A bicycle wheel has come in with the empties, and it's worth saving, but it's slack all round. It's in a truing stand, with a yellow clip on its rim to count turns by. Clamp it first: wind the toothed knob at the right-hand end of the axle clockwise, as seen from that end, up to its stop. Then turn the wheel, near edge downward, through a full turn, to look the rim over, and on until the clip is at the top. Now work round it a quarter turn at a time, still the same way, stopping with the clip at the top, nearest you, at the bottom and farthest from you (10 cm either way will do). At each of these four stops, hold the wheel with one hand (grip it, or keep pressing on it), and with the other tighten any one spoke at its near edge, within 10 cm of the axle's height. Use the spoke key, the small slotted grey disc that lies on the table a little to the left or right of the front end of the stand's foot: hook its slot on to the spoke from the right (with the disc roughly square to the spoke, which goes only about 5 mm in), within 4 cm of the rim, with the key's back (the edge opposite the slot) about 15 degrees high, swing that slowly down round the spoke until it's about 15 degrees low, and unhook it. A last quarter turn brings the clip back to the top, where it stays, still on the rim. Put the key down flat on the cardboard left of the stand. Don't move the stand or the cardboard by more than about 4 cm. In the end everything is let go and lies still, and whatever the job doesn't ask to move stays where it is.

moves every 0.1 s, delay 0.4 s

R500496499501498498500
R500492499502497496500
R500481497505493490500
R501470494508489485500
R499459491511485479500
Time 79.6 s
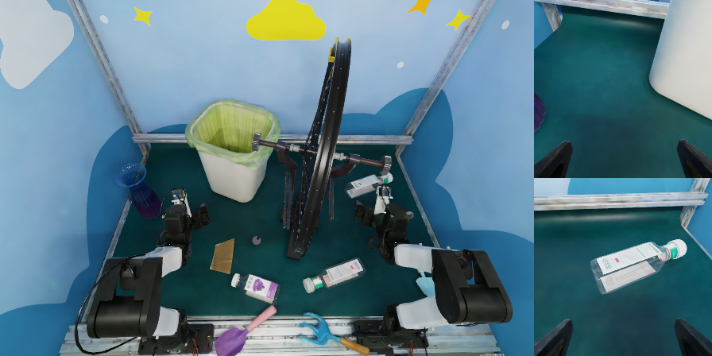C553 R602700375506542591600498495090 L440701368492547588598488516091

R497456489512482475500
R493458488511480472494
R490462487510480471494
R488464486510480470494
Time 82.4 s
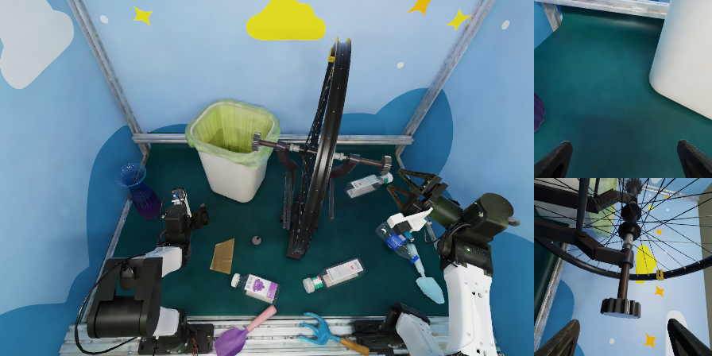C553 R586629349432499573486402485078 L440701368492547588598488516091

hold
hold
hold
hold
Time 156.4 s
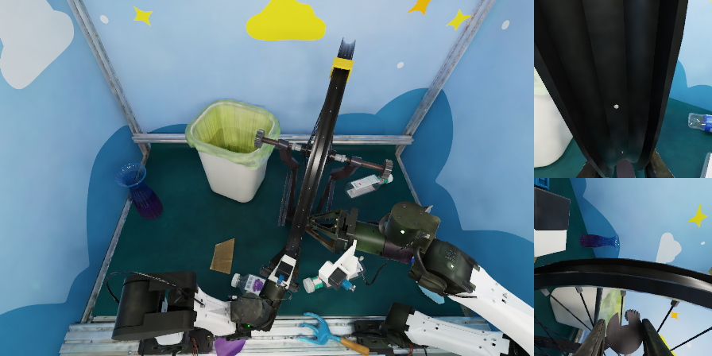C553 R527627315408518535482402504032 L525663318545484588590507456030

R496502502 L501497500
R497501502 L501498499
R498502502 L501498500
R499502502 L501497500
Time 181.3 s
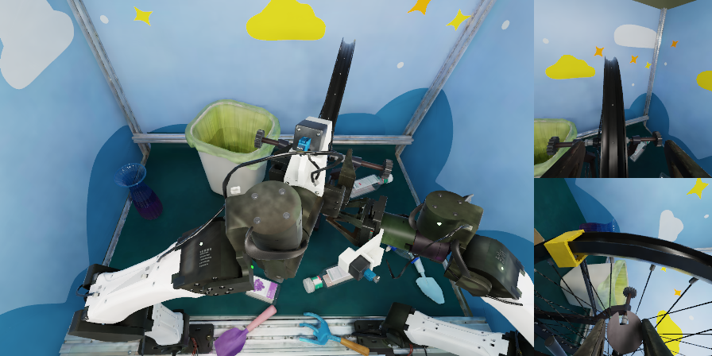C553 R537616316414523545484403518032 L528574321543494590589489456068

L486503512498490498500
L486503512498490498500
L486503512498489498500
L486503512498489498500
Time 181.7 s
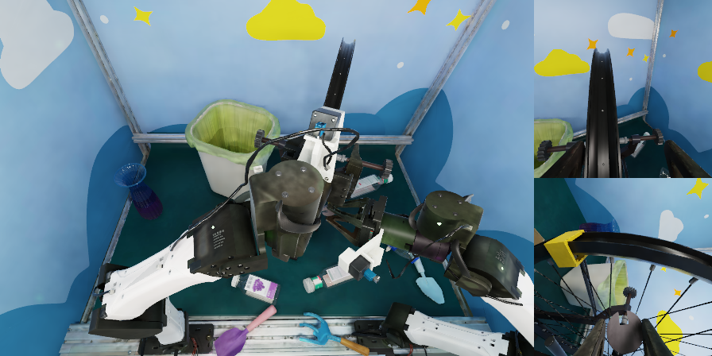C553 R537616316414523545484403518032 L532576326546498589588491454068

L486503511499490499500
L487502509499491499500
L489501507500493499500
L492501504500495499500
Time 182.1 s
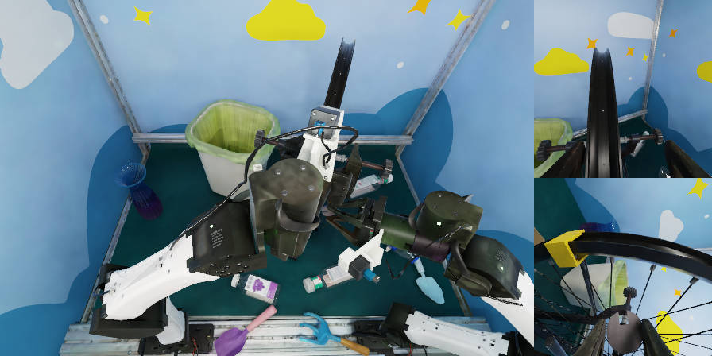C553 R537616316414523545484403518032 L532576327546499589588491454068

L495500502500497499500
L495496500
L495494499
L496494499
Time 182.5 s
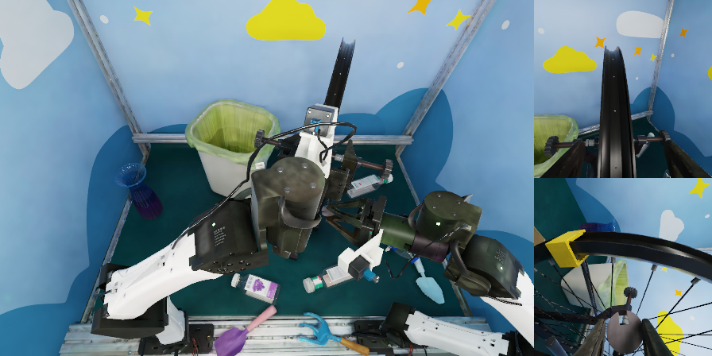C553 R537616316414523545484403518032 L530577329541500591591490460068

L497495498
L497496498
L497496498
L499498499
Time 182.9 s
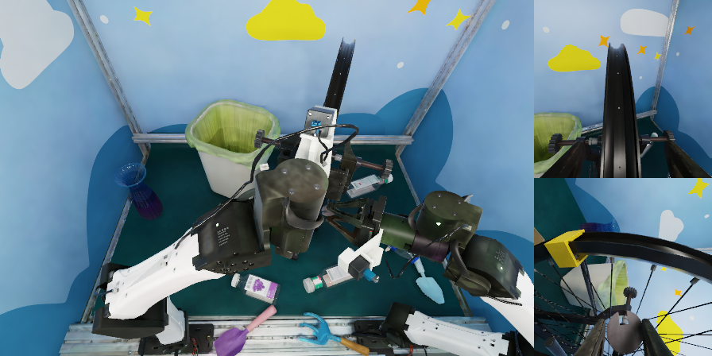C553 R537616316414523545484403518032 L529578330538500592592490462068

hold
hold
hold
L502499503
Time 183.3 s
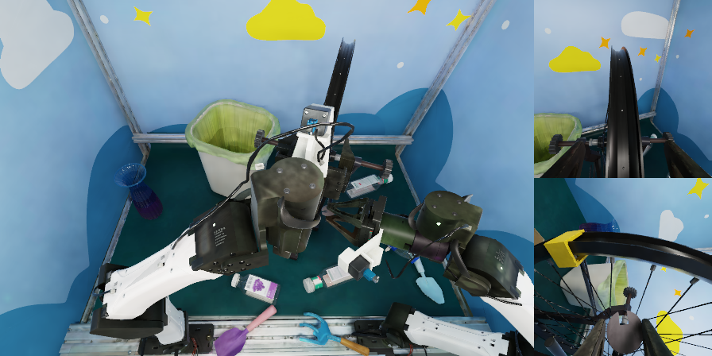C553 R537616316414523545484403518032 L528577329538499592592489462068

L503497505
L504495508499500501493
L508498510498500503493
L513507508498501505474
L516516506498502508478
L516519503498502508489
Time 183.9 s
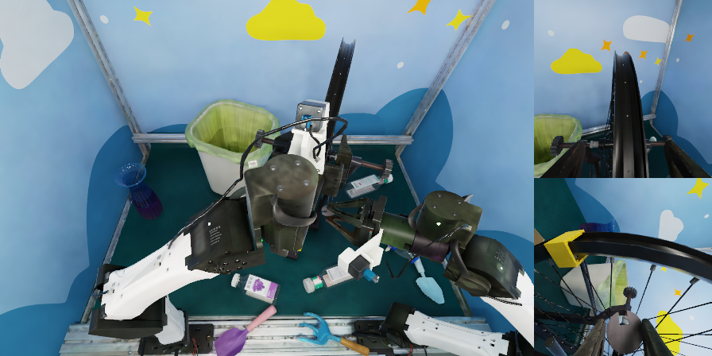C553 R537616316414523545484403518032 L526574330538497593592486462067

L515517503498502507500
L514516503498501507500
L514516503498501507500
L512513503499501506486
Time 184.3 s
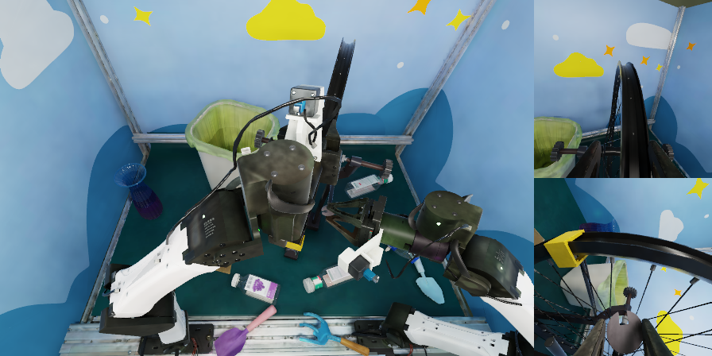C553 R537616316414523545484403518032 L525570331537496593592484463041

L507508502499501503486
L501501500500500500492
hold
hold
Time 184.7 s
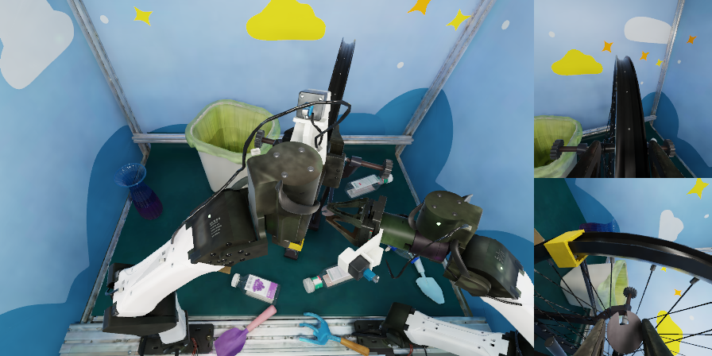C553 R537616316414523545484403518032 L528574332537499593592488463037

hold
L500499498501501499500
L498497496502500497500
L494500490503499495500
L490502484504499494500
L485512475505498493500
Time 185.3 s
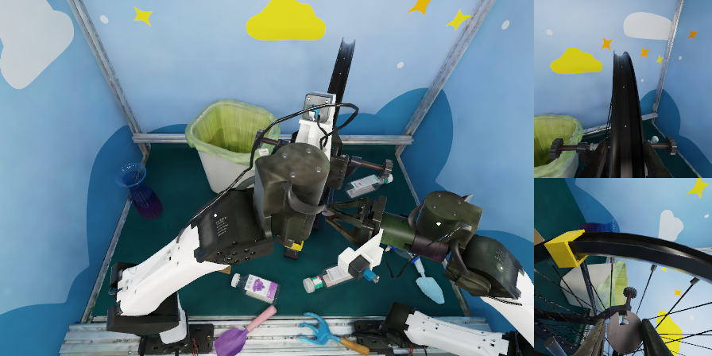C553 R537616316414523545484403518032 L529575332537500593592489463029

L482519469505498493500
L480529466506498493500
L480533466506498493500
L482539469505499493500
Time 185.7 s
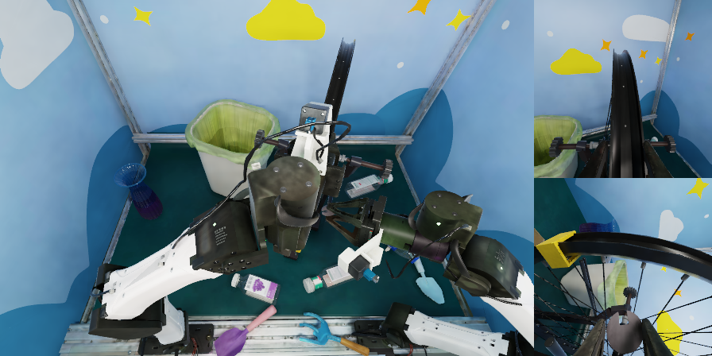C553 R537616316414523545484403518032 L528577329538497592592489462029

L483541472505499493500
L486545477504500493500
L488547480504501493500
L490549485504502494500
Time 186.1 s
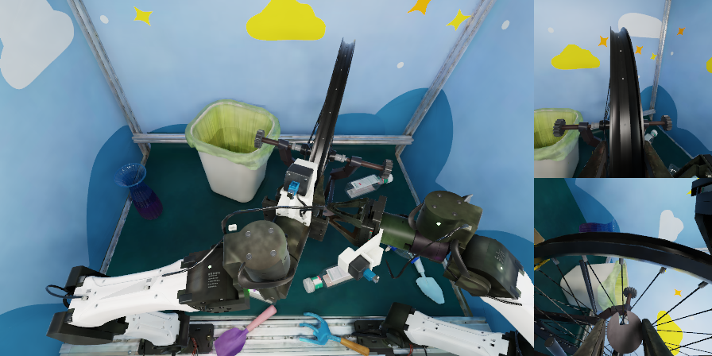C553 R537616316414523545484403518032 L524592317540492591591493459029

L493551488504502494500
L496554493504503496500
L499555496504503497500
L502555502504503499508
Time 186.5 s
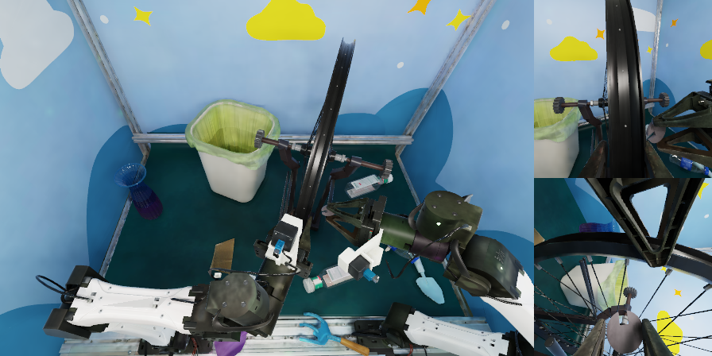C553 R537616316414523545484403518032 L521611309543488590590496457029

L505555505504504500500
L507556511504504502500
L509557514504503503500
L510553518504502504500
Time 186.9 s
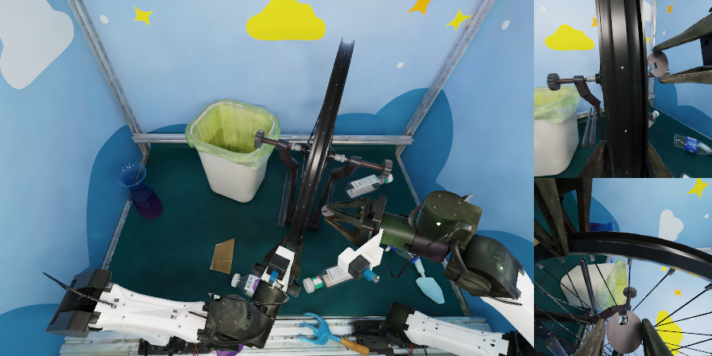C553 R537616316414523545484403518032 L521633307545486588589501455029

L510548519503502505500
L508531513503503502500
L507517508502504500500
L504506502502503499500
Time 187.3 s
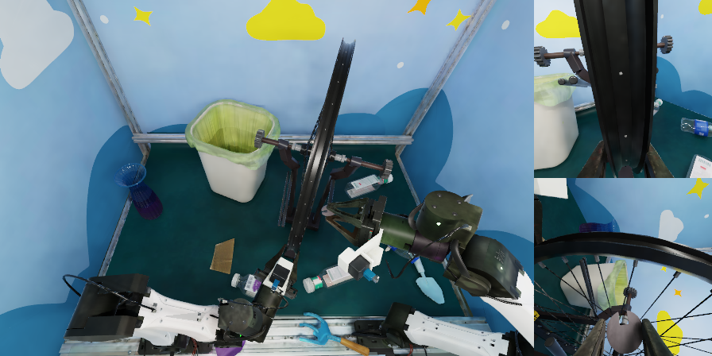C553 R537616316414523545484403518032 L522654312546486588589508455030

L504502499502503500500
L504501498501503500500
L503501498
L503500498
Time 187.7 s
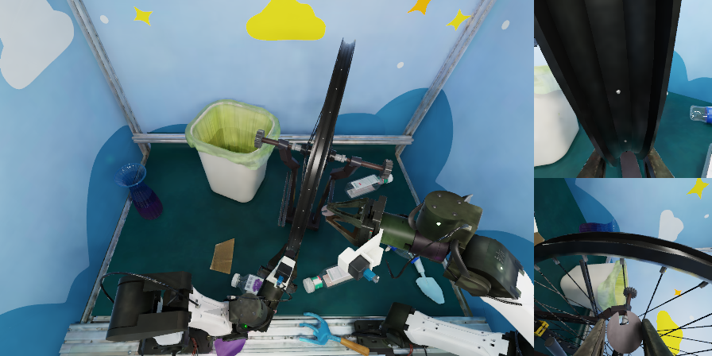C553 R537616316414523545484403518032 L524665318546486588589512455030

L503500498
L503500498
L503501498
L503501498
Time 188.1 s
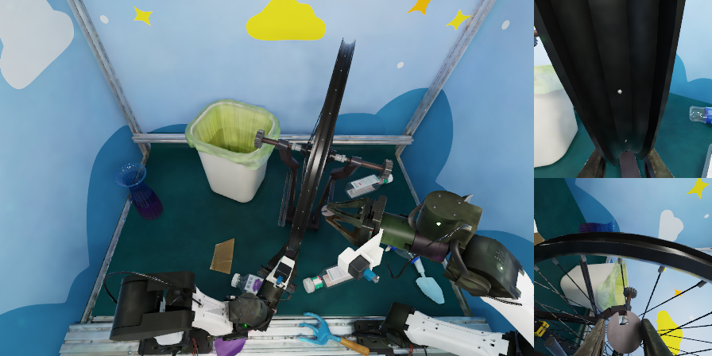C553 R537616316414523545484403518032 L524666318546486587589512455030

L503500498
L503500499
R496498501500498500500 L503500499
R493497503501497499500 L503500499
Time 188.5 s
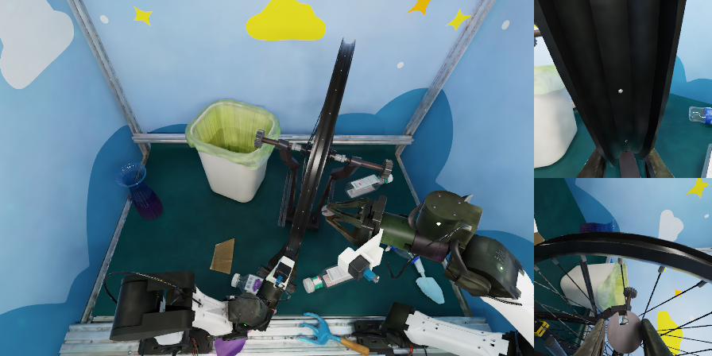C553 R537616316414523545484403518032 L524666318547485587588511455030

R489497502501496500500 L503500499
R486496500502496500500 L503501499
R485493497503497501500 L503500499
R485492496503498502500 L503500499
R489490495504499503500 L502500499
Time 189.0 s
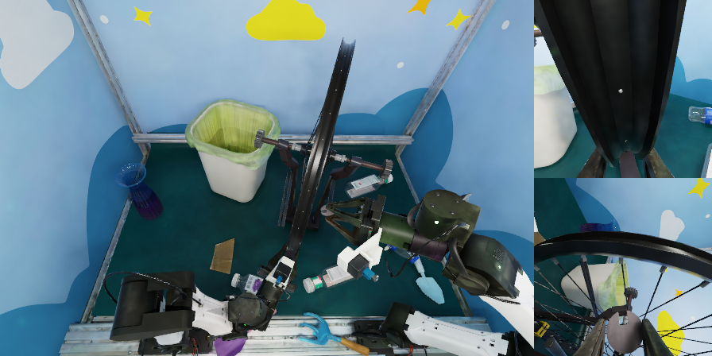C553 R536617317414524544483403519032 L524666318547485587588511454030

R492491499503501503500 L502500499
R495493500503501502500 L502500499
R497495501 L502500499
R498496500 L502500499
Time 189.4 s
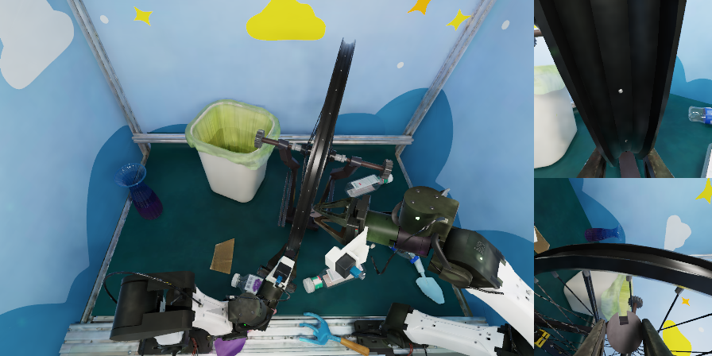C553 R531619317412526541481404519032 L524666318547485587588512454030

R499497500
R499497500
R499497499
R499498499
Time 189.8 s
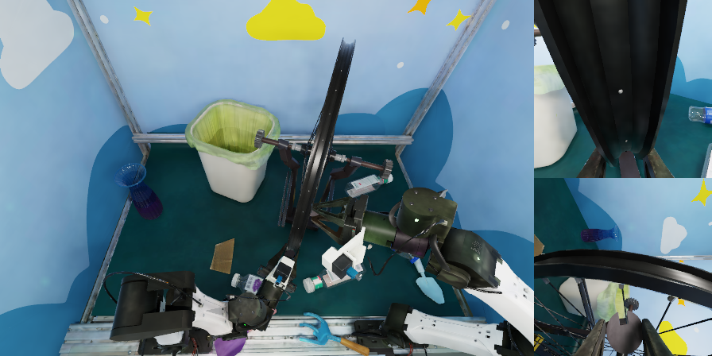C553 R529617317412524542482403518032 L524666318547485587588512454030

R499498499
hold
hold
hold
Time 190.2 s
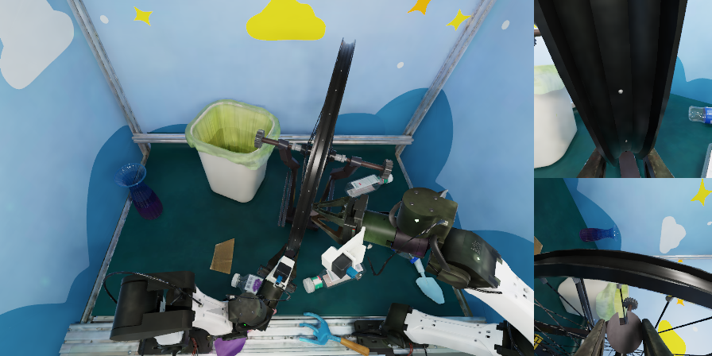C553 R529617317412523542482403517032 L524666318547485587588512454030

R499499500
R497500499
R495500499
R494501499
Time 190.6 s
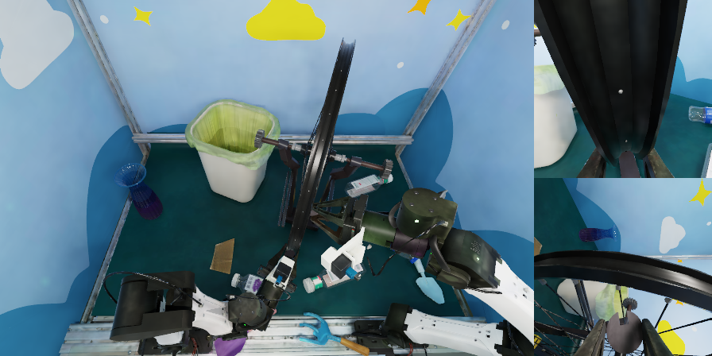C553 R529617316412523542482403517032 L524666318547485587588512454030

R494501501
R494502501
R494502501
R495502501
R496503501
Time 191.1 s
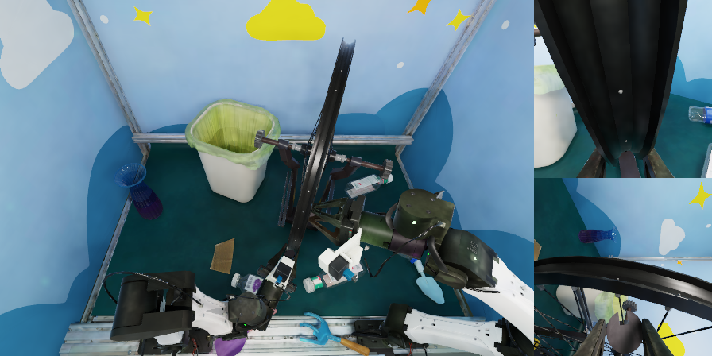C553 R527617316412523541482403516032 L524666318547485587588512454030

R495503501
R495503501
R495503501
R496503501
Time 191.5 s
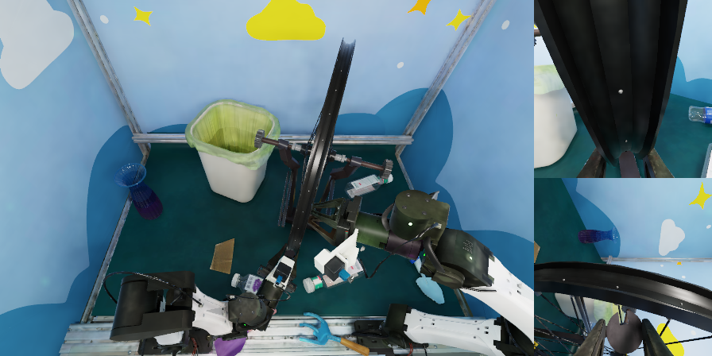C553 R526617316412523542482403516032 L524666318547485587588512454030

R497502501
R497502501
R497500500
R498500500
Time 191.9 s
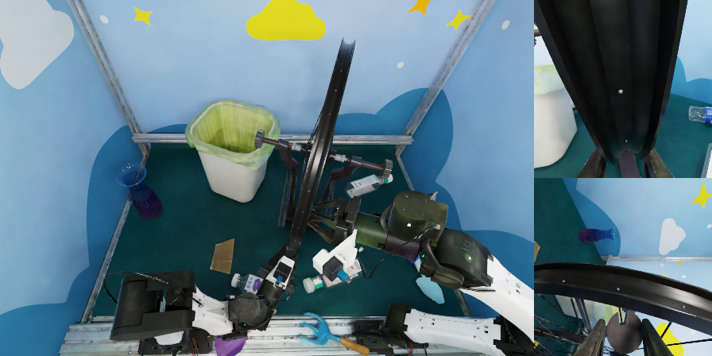C553 R526617316413523543482403516032 L524666318547485587588512454030

hold
hold
R498497501500500503500
R498494501501501505500
